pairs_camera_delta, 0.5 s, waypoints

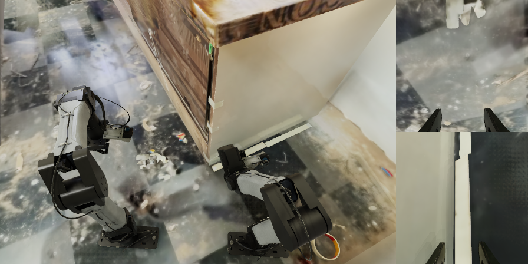R 179 105 915, 35 -23 91, 36 93 10, 38. L -334 51 812, -1 55 83, 11 83 -55, 48. Camera 857, 0 -55 -83

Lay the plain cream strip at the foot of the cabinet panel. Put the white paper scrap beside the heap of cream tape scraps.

R: position x=+10 y=-3 z=-39 rotation rx=+2.1 ry=+0.5 rz=+0.5 grip=+1 | L: position x=-4 y=+3 z=-5 rotation rx=-0.8 ry=+0.8 rz=-0.1 grip=+1
